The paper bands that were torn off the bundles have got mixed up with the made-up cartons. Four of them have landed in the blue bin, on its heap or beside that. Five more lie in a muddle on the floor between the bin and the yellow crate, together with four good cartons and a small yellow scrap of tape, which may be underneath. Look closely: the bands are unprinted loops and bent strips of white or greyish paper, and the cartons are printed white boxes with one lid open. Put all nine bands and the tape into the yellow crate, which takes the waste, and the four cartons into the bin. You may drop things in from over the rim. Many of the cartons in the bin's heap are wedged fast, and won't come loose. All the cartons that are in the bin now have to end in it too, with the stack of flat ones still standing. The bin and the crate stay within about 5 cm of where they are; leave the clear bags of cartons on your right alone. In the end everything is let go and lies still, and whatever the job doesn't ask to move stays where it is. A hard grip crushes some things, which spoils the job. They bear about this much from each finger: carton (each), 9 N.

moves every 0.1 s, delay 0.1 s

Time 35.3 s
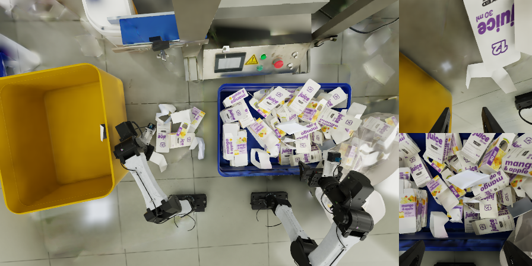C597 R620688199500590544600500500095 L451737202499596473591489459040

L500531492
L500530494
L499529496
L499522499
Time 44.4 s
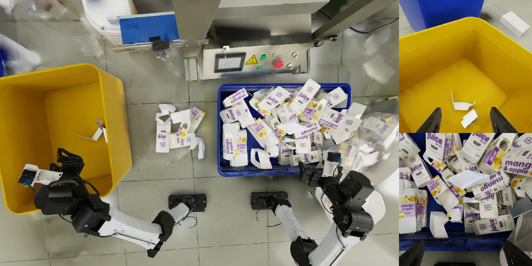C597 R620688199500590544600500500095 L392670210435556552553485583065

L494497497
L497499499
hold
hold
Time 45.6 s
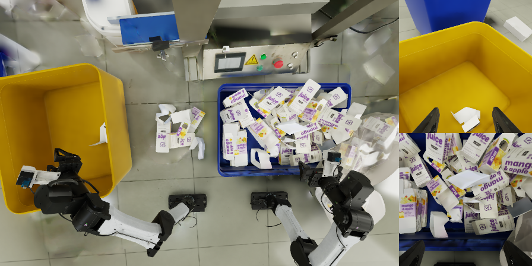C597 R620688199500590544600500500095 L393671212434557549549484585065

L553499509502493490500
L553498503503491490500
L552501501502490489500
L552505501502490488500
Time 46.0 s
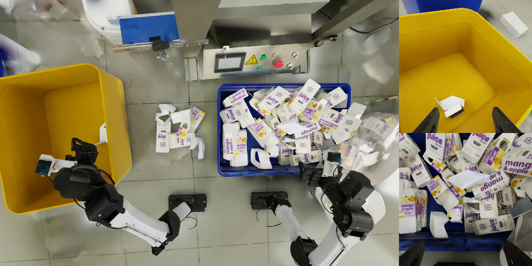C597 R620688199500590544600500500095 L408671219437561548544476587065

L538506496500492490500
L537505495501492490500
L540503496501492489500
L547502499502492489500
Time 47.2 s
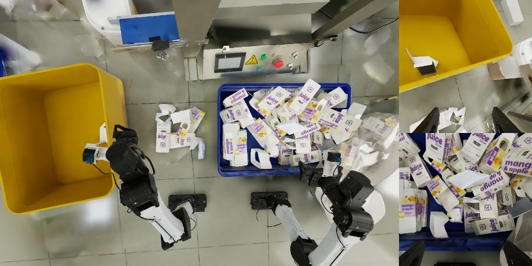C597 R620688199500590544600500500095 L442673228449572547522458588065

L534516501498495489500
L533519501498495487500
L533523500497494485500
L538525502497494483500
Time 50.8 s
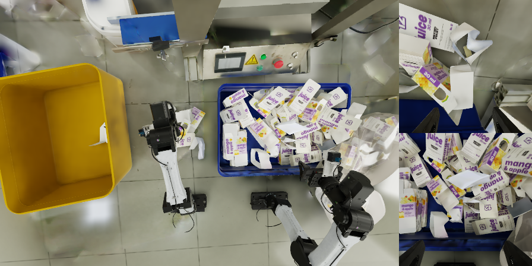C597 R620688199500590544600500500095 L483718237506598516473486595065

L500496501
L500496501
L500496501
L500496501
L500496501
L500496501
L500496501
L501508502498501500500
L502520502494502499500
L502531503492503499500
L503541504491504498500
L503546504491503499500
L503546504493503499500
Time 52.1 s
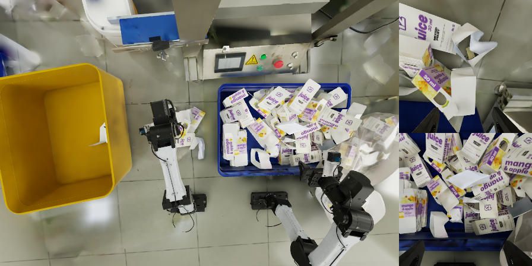C597 R620688199500590544600500500095 L483724237507599511473491596065

L503544506496502499500
L504542508497502499500
L504536508498502500500
L504530508
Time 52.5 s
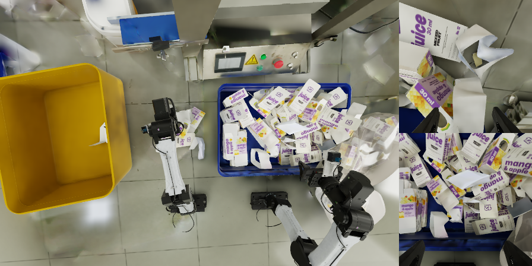C597 R620688199500590544600500500095 L483733237507599508473495596065

L504526506
L504523505
L503519504498502500495
L503517502498502500495
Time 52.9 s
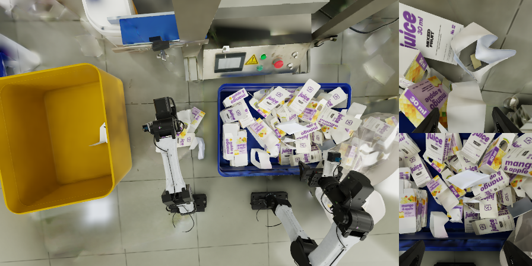C597 R620688199500590544600500500095 L484735238507599509474493596063

L504517501497502499494
L504516500497502499494
L504515500497502499494
L503514500497502500494
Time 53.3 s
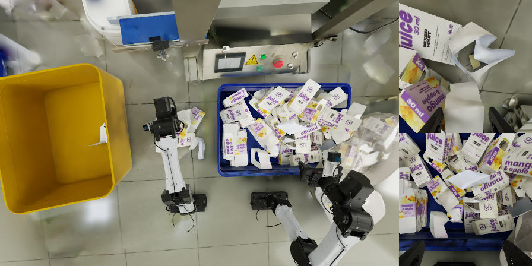C597 R620688199500590544600500500095 L484736239507599509474493596054

L502512500497501500494
L501506500499501500494
L500501500500500500494
L499498500500500500494
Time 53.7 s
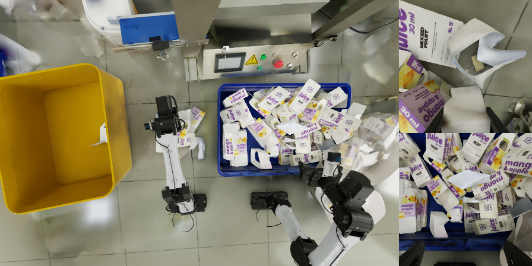C597 R620688199500590544600500500095 L485740239508600506475496597046

L499497500500500500494
L499497500500500500494
L499497500500500500494
L499497500500500500494
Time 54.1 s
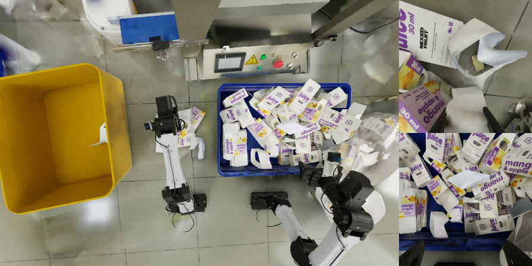C597 R620688199500590544600500500095 L485740239508600506476496597039

L499497500500500500494
L500498500500500500494
L500499499500500500494
L500500499500500500495
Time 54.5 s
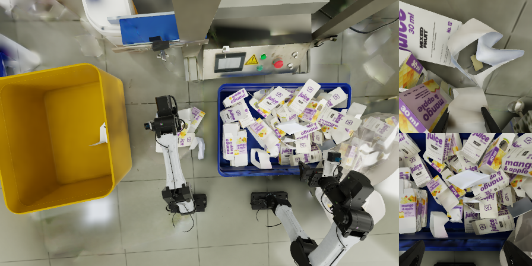C597 R620688199500590544600500500095 L485739239508599507476496597036

L500500499500500500507
L495498511502500500500
L490496524505500501500
L488485532509502503500
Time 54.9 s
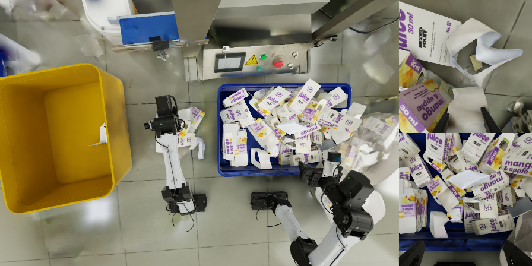C597 R620688199500590544600500500095 L484738242507599509476493597036

L486478531511503504500
L489462518513507507500
L491449509515510510500
L493440502517512512500
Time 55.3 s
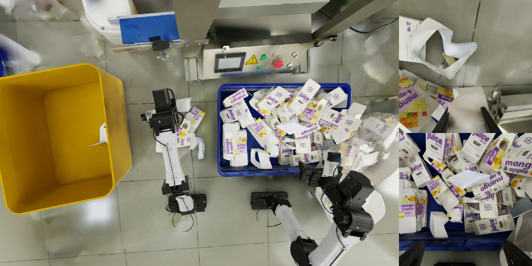C597 R620688199500590544600500500095 L482732250505598519482482597036

L494424502521513514500
L494416503524514515500
L494418504524514516500
L494430505521512515500
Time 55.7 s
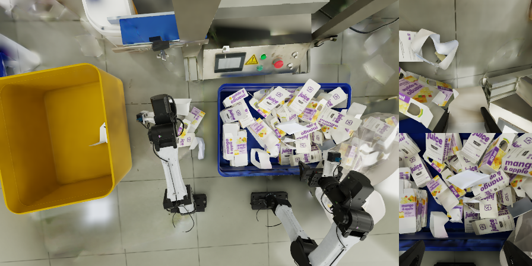C597 R620688199500590544600500500095 L481712249500593536497464593036

L495438507519511513500
L496455507515507510500
L497468506511504507500
L497476504509502506500
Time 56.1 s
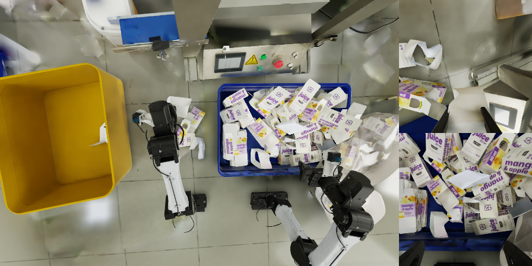C597 R620688199500590544600500500095 L480702250497589545508455589036

L498479505508501505500
L498479505508501504500
L498479505508500504500
L498480504508500503500
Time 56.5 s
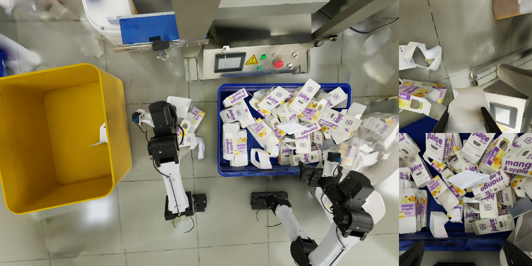C597 R620688199500590544600500500095 L480701250496588546510454588036

L499483503506500503500
L499490502504500502500
hold
L500504502
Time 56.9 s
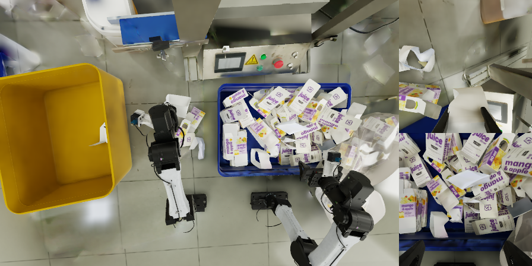C597 R620688199500590544600500500095 L480695251493585553511448585036

L500506501
L500506500
L500506500
L500506500
L500506500
L500505500
L500505500
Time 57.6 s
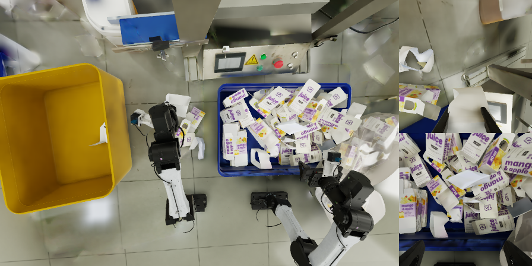C597 R620688199500590544600500500095 L480696251493585552511448585036

L500503500
L500503500
L500502500
L500502500
L494492498501501503500
L488482495504502507500
L478465490507503513500
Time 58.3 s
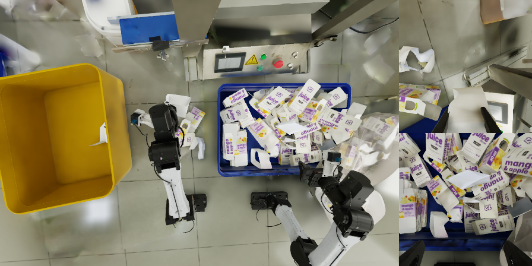C597 R620688199500590544600500500095 L480696251493585552513449585036

L471449486511504518500
L462435481513503523500
L459426479515503526500
L456428477513504528500
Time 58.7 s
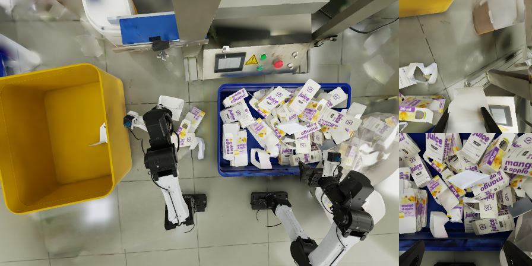C597 R620688199500590544600500500095 L471686248482579558525447581036

L454435476511504529500
L453448476506503528500
L454456477503502527500
L461466480501502523500
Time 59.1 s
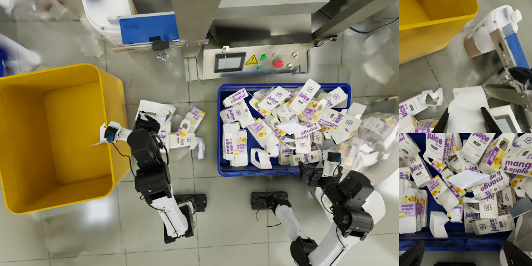C597 R620688199500590544600500500095 L457672242466569564541450576036

L461474480498502521500
L459477478496502520500
L459477476496502519500
L459480475495502518500
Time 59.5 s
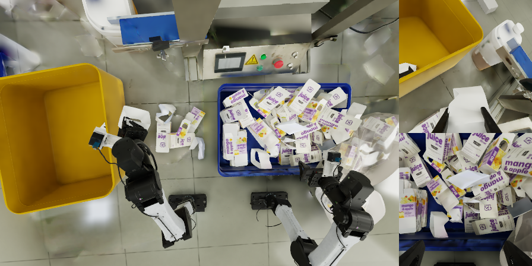C597 R620688199500590544600500500095 L444670237456566561550462578036

L459482475494503517500
L459485474493504517500
L471485481496503513500
L472487483496504512500
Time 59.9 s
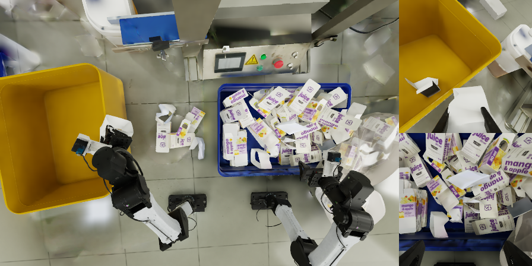C597 R620688199500590544600500500095 L430670230448565555555476580036

L471487483496505512500
L465489480495505513500
L467490481496502512500
L457492475494500514500
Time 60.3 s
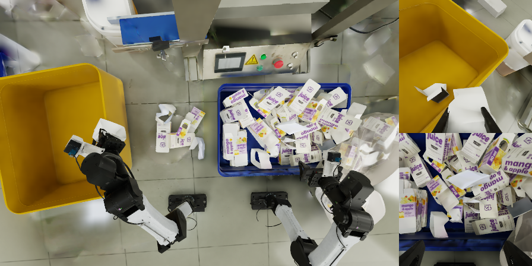C597 R620688199500590544600500500095 L426669229450564559564481575036

L447496468491498515500
L439502464488497516500
L446505466488495514500
L443511464485494514500
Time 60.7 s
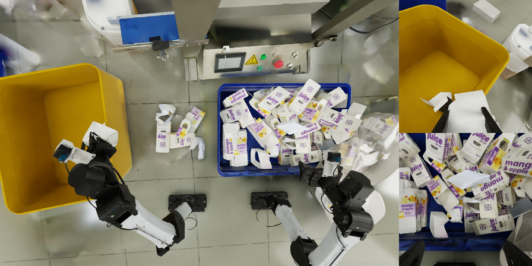C597 R620688199500590544600500500095 L416666223446559560567488573036

L452514472485498511500
L454518475486499509500
L465512484490502507500
L479501492495503507500
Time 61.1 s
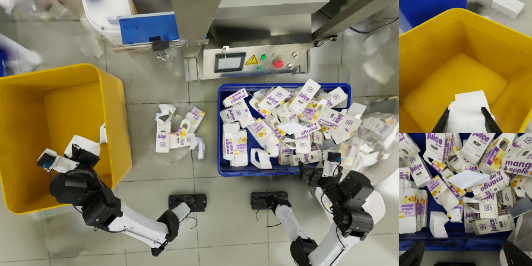C597 R620688199500590544600500500095 L402672215439562549565504576036

L483495495498504507500
L484493496500503506500
L483495496500503505500
L484497498500502504500
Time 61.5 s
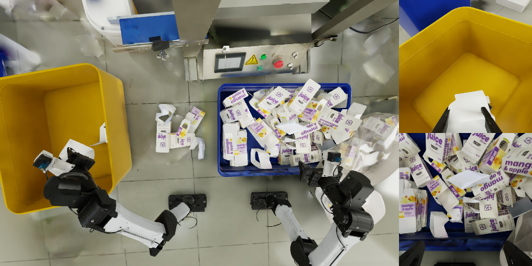C597 R620688199500590544600500500095 L398672212437561548566510574036

L486497500501503503500
L487494500502503504500
L487489499503503505500
L488487499503502505500
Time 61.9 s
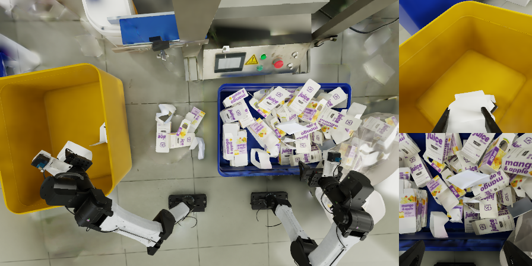C597 R620688199500590544600500500095 L395674211438563547567513573036

L491488502503502504524
L493489503504502503524
L495490503504502503514
L496490502504501503500
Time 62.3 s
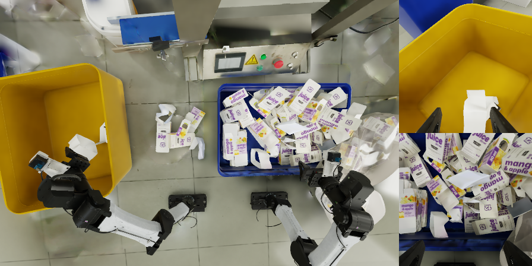C597 R620688199500590544600500500095 L394674211437562547568514572059

L495490502504501503500
L496490502503501502500
L497492501503501502500
L498493501
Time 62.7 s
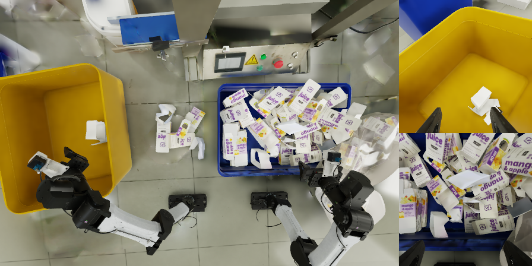C597 R620688199500590544600500500095 L393672211436560549568513572059

L499497501
hold
hold
hold
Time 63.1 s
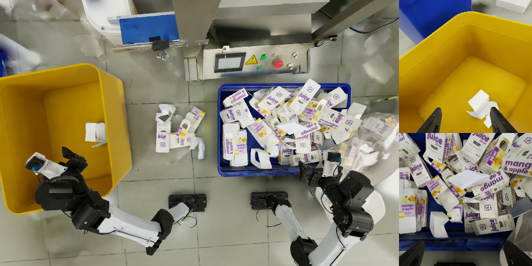C597 R620688199500590544600500500095 L393672212437559550568513572059

L512501504498504499500
L524502509496508499500
L537503514494512498500
L548503516493515497500
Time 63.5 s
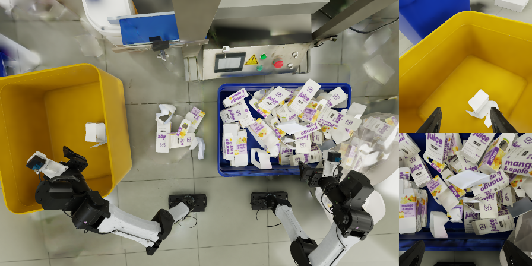C597 R620688199500590544600500500095 L395674213439561551571514568059

L554498516493516498500
L556496513493516498494
L555497512493516498494
L554501511492516497500
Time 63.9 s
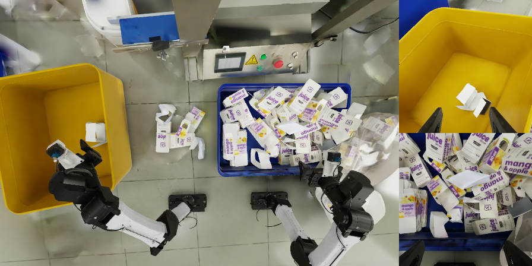C597 R620688199500590544600500500095 L409673220448564557582517555054

L554505511491516496500
L555506511490516496500
L555504510491516496500
L555500509492516497494
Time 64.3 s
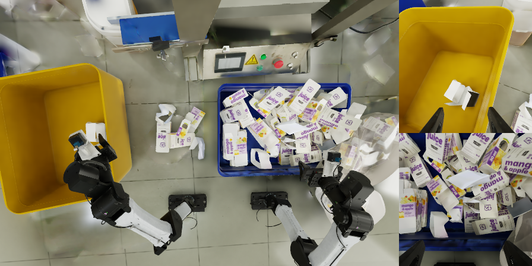C597 R620688199500590544600500500095 L423676226460570559590518539054

L554499509493516497494
L554500509492516497500
L539500503494511498500
L538507504493512497500
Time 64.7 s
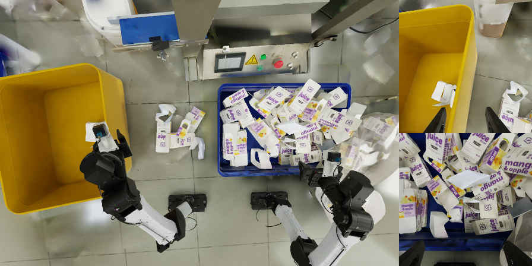C597 R620688199500590544600500500095 L438674230470573561595520523048

L538517506491513496500
L540518507490514495500
L544525510488517495494
L542531510487518494494
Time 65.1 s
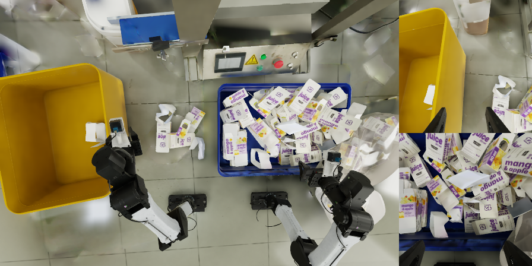C597 R620688199500590544600500500095 L448677233479577560598519510046

L533529506488515495500
L531534504487516494500
L530539504485518494500
L526534502487515494500
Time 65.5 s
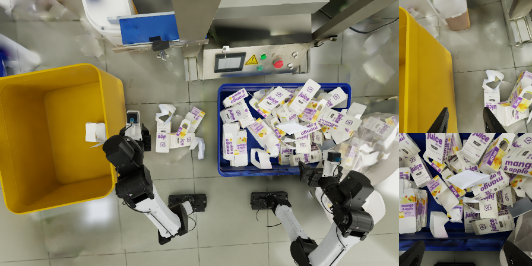C597 R620688199500590544600500500095 L456683236490582556598517493043

L524541501485516494495
L523543499485517494495
L520536497487514494500
L521543497486514494500
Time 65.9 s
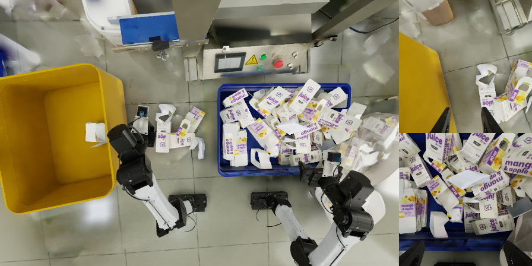C597 R620688199500590544600500500095 L460693238500588548597513478038

L520548497486514493500
L520551497485515493500
L519552499486516494495
L519552500487516494495
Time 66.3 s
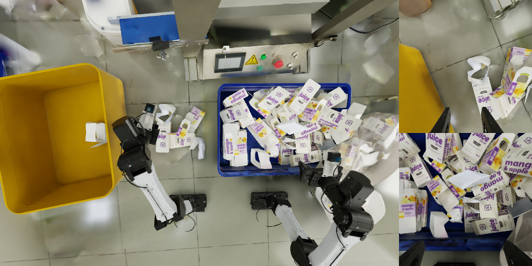C597 R620688199500590544600500500095 L463706238508593537593506465036

L520550498487516494500
L517534498491512495500
L516530497491511495500
L516527496491511494500
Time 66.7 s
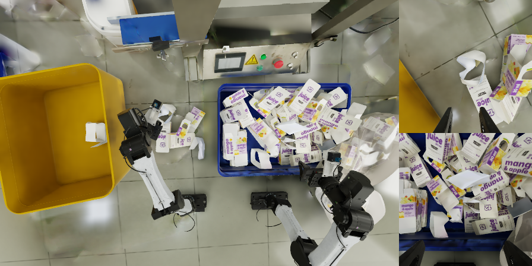C597 R620688199500590544600500500095 L465717239514595528589500454034

L517528495490511494500
L517527494489510494500
L516520493491509495500
L515510492493507495500
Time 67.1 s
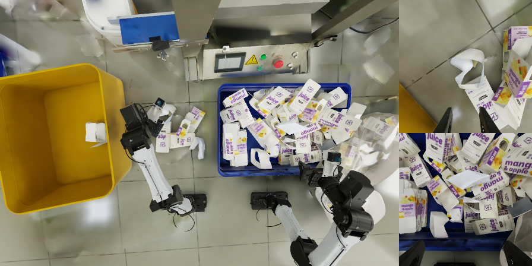C597 R620688199500590544600500500095 L466726240518596521584496447034

L515508492493506495500
L515509492492506495500
L515512491491506495500
L516514490491506494500
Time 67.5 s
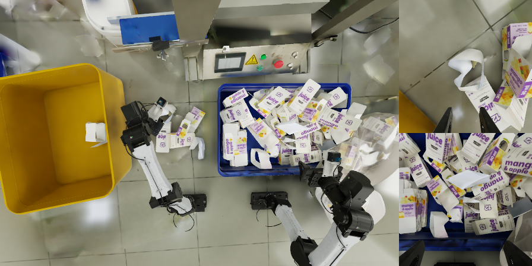C597 R620688199500590544600500500095 L467727241519596519582495443034

L516513489491506494500
L515510489492505495500
L515507490492504495500
L514504490493503495500
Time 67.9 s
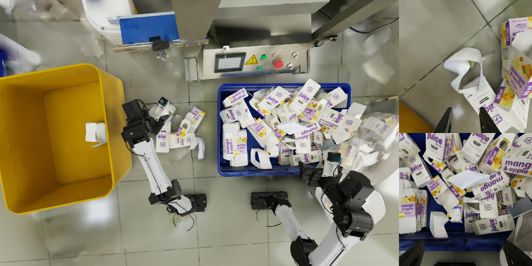C597 R620688199500590544600500500095 L468730241521597516580493440034

L514504490493502495500
L514504489493502495500
L513504489493502495500
L512503490494502496500
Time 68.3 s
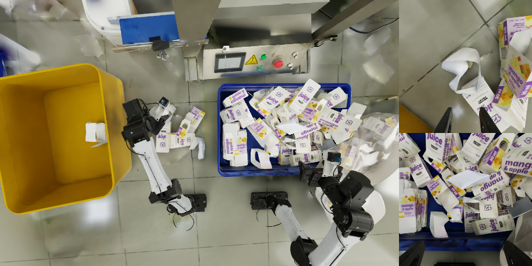C597 R620688199500590544600500500095 L469730240523597513579490439034

L508502492496501497500
L505501495497500498500
L502500497
hold
